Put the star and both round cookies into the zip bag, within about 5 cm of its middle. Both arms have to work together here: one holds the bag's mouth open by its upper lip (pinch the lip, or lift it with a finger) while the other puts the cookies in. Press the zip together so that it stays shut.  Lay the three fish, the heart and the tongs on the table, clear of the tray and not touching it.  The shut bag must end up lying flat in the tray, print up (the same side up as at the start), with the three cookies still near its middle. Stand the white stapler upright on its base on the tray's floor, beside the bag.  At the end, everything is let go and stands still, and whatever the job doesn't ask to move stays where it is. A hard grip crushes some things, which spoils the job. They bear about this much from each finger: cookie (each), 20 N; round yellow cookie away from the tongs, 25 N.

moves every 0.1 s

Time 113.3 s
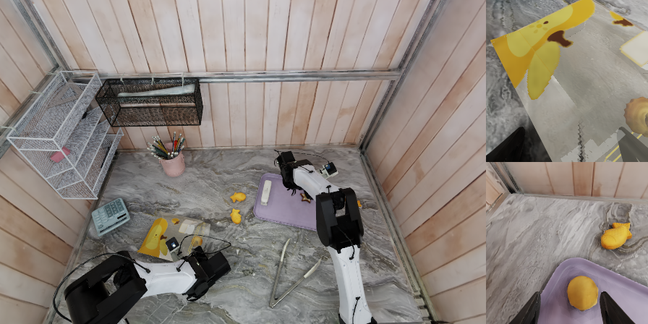C550 R571708392578557526524512404058 L437720326452564560578501562093

R503493498 L499510491493501500500
R499495499 L499511491493501500500
R499495501 L499511491493501500500
R499495502 L499510491493501500500
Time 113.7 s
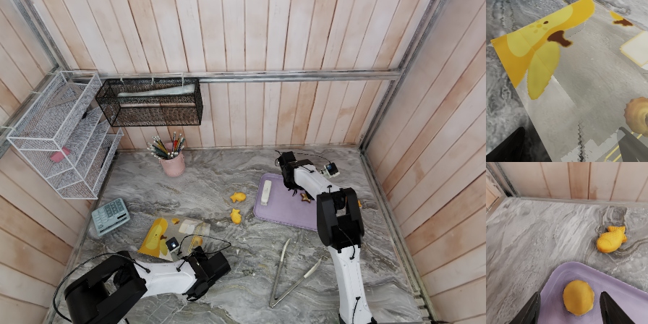C550 R572707391579556525522512403058 L437720326452564560578501562093

R499496502 L499511491493501500500
R499496502 L499510491493501500500
R499496502 L499510491493501500500
R499496502 L499511491493501500500
R499497501 L499511491493501500500
L499510491493501500500
L499510491493501500500
L499511491493501500500
R500507498498501500500 L499510491493501500500
R501515497496502499500 L499510491493501500500
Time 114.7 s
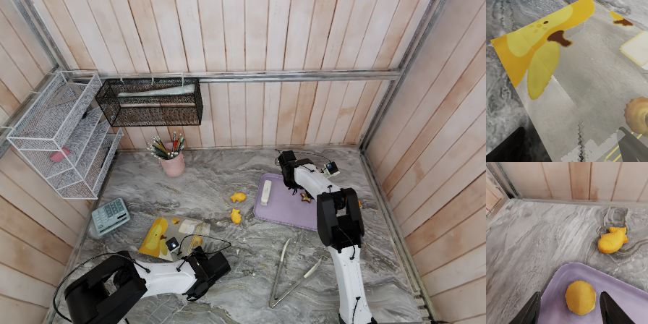C550 R572706391579556525522512403058 L437720326452564560578501562093

R502525496494504499500 L499510491493501500500
R502536495492505498500 L499510491493501500500
R503545492489504498500 L499511491493501500500
R503548489488503497500 L499510491493501500500
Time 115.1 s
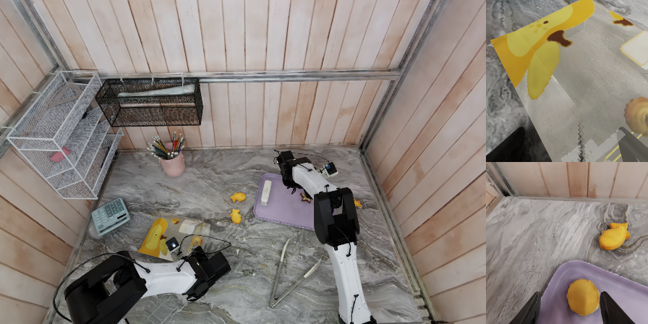C550 R572710392580556521519510402058 L437720326452564560578501562093

R503540488489502498500 L499510491493501500500
R502533492492501498500 L499510491493501500500
R501526494494501499500 L499510491493501500500
R501523495495501499500 L499510491493501500500
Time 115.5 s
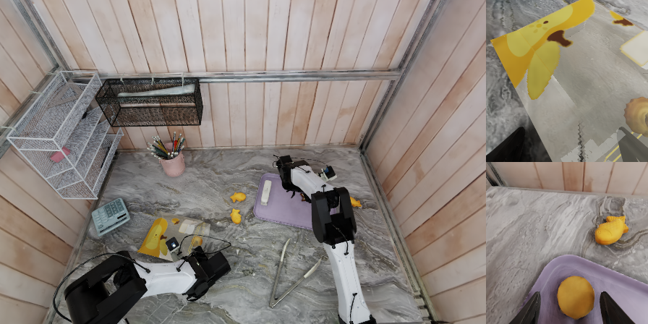C550 R572714391581556519519506402058 L437720326452564560578501562093

R501522495495501499495 L499510491493501500500
R501522495495500499495 L499511491493501500500
R501522495495500499494 L499510491493501500500
R501522494495500499494 L499510491493501500500
